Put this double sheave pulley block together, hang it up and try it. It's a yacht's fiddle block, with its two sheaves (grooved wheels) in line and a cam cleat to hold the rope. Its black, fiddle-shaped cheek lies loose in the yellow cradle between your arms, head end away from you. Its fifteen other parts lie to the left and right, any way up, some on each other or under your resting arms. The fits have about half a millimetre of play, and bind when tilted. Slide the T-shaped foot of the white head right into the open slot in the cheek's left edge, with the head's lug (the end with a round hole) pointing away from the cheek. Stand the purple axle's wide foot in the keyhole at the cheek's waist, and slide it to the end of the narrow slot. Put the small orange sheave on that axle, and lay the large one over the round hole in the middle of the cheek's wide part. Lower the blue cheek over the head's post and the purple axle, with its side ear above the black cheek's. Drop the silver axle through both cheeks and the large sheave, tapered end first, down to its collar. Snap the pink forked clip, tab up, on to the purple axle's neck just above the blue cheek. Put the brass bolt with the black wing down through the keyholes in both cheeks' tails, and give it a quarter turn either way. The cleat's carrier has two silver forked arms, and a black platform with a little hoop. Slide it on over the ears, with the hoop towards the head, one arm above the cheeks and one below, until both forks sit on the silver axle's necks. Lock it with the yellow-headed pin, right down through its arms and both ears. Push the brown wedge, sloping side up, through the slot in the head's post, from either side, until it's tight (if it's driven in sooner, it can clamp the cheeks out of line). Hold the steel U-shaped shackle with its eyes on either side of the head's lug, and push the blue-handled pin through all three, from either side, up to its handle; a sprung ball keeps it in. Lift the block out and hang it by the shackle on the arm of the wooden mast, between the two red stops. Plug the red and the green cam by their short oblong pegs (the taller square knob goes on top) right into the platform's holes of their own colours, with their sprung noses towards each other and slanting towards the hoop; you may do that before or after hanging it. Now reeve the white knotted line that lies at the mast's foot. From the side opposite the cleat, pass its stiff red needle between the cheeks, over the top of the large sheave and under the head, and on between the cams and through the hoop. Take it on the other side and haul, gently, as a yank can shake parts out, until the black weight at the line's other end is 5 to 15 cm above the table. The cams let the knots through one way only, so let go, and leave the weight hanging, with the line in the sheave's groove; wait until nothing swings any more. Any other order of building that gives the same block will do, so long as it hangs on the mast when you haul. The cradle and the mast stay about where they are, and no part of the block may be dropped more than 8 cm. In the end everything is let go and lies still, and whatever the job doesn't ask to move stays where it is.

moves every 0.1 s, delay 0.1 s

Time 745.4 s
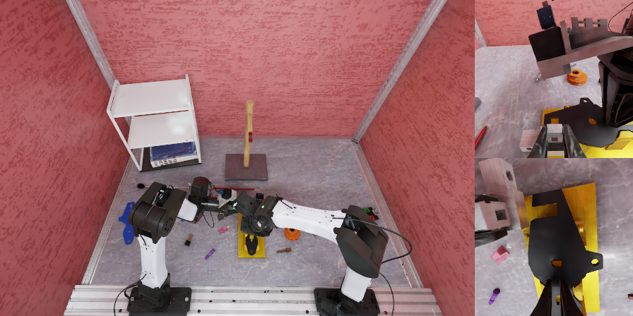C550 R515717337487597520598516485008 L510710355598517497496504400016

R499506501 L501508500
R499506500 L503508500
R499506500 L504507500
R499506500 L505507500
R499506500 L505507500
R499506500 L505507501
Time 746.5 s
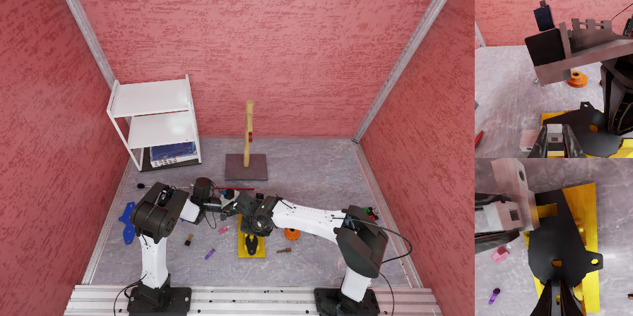C550 R515717337487597520598516485008 L512710355598518497496503400016

R499506500 L501507502
R499506500 L501507502
R499506500 L500507502
R499506500 L500507501
R499506500 L499506500
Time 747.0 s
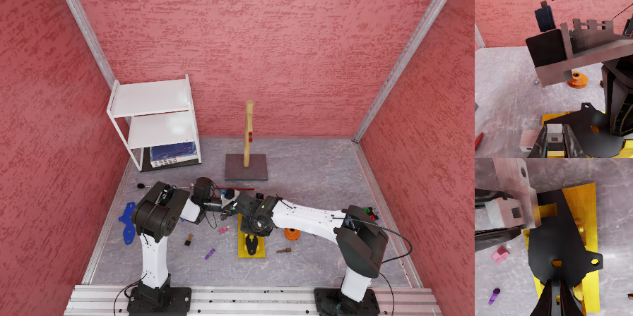C550 R515717337487597520598516485008 L513710355599517496496504400016

R499506500 L499506500
R499506500 L499506500
R499506500 L499506500
R499506500 L499506500
R499506500 L499506500
R499506500 L499505500
R499506501 L499505500
R499506500 L499505500
R499506500 L499505500
R499506500 L499505500
R499506500 L499505500
R499506500 L499505500
R499506500 L500505500
R499506500 L502505500
R499506500 L505505501
R499506500 L507505501
R499506500 L508505501497498502490
R499506500 L509505500497498502490
R499506500 L509505500497498502490
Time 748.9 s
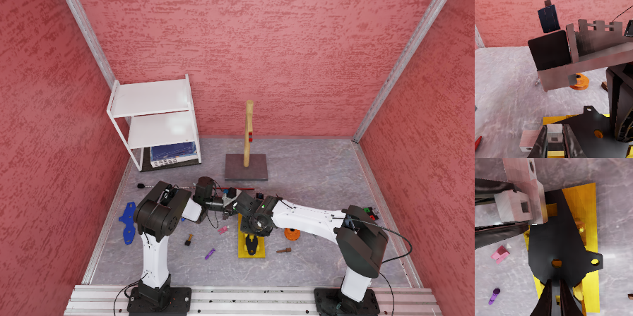C550 R515717337487597520598516485008 L515710356598517497496503400016

R499506500 L508505499497499501490
R499506500 L507504498
R499506500 L505504497
R499506500 L505503496498500501490
R499506500 L504503496
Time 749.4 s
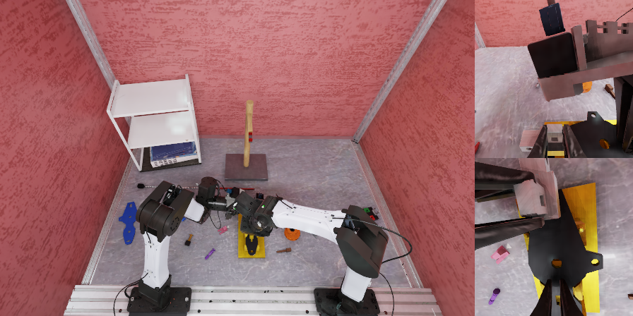C550 R515717337487597520598516485008 L518710356598517498497503400016

R499506500 L503503496
R499506500 L502503496
R499506500 L502503496
R499506500 L502503496
R499506500 L502503496
R499506500 L502503496
R499506500 L502503496
R499506501 L502503496
R499506500 L502503496
R499506500 L502503496
R499506500 L502503496
R499506500 L502503496
R499506500 L499501497
R499506500 L496498499499500501490
R499506500 L490497498
R499506500 L484497498
R499506500 L481497497
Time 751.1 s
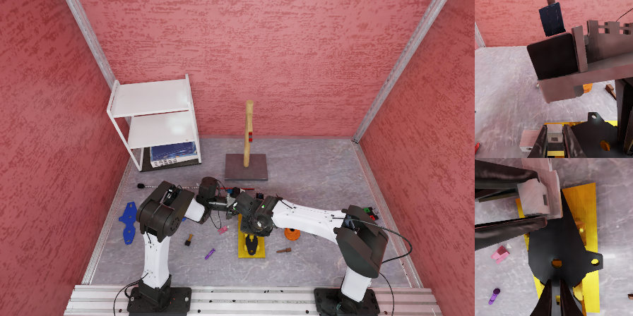C550 R515717337487597520598516485008 L518710356598518498497503400016

R499506500 L479497496
R499506500 L479497496
R499506500 L483497496
R499506500 L485498495
R499506500 L485500495
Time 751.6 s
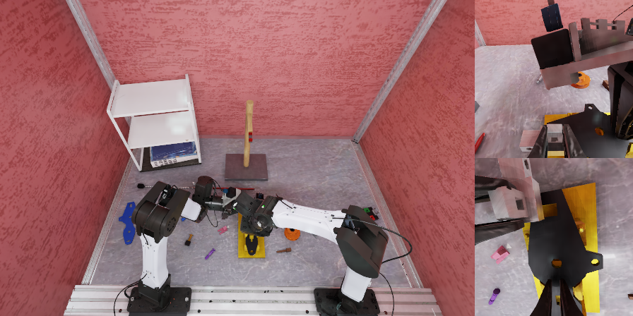C550 R515717337487597520598516485008 L513710356598518497496503400016

R499506500 L485500496
R499506500 L487502496
R499506500 L489505496
R499506500 L490505497
R499506500 L491505497
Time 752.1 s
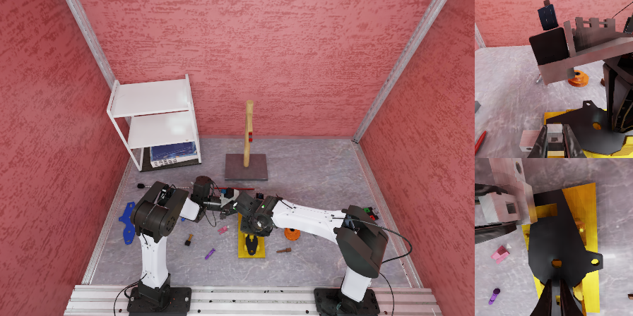C550 R515717337487597520598516485008 L512710356598518496495505400016

R499506500 L491505497
R499506500 L491505497
R499506500 L491505497
R499506500 L491504497
R499506500 L493503497
R499506500 L498498498
R499506500 L499497498
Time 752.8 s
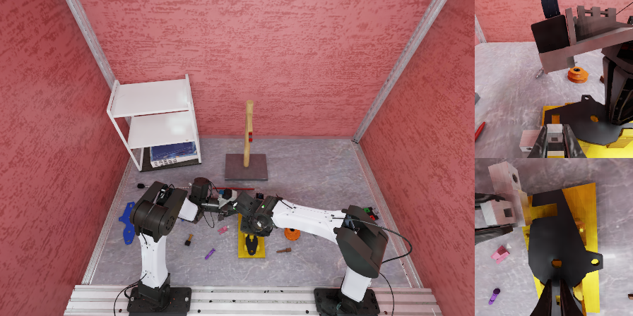C550 R515717337487597520598516485008 L510712355598519497497502400016

R499506500 L499498499
R499506500 L499498499
R499506500 L500498499
R499506500 L500498500
R499506500 L500498500
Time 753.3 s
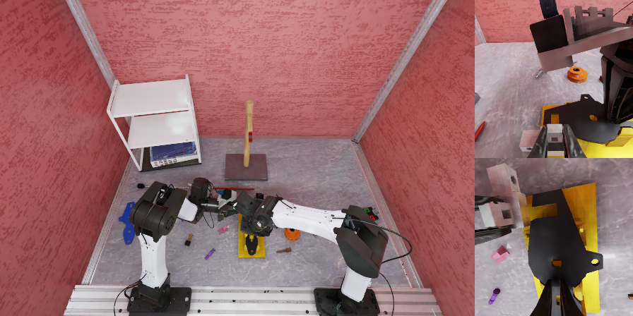C550 R515717337487597520598516485008 L510712355598518497497502400016

R499506500 L500498500
R499506500 L501498500
R499506500 L501498500
R499506500
R499506500 L501498500
R499506500 L501498500
R499506500 L501498500
